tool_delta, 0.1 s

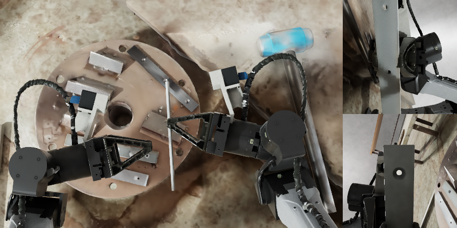R 6 817 208, -97 2 22, 9 95 30, 22. L -44 817 167, 98 -4 21, 2 -96 -28, 39. Camera 1049, 0 96 27, 100 0 0

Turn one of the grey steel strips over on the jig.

R499513509482488482478 L507499484506501497501
